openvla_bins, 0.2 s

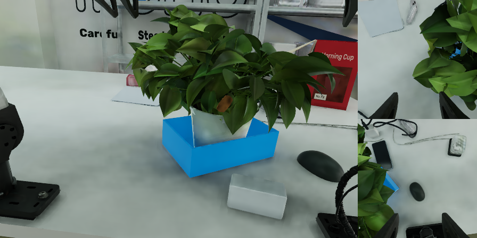R 331 -176 431, 10 64 76, 97 11 -21, 56. L -124 -243 551, 22 65 73, 87 21 -45, 55. Camera 281, 4 -94 -35

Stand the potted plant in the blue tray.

128 127 127 130 129 129 152 128 128 128 128 128 128 151
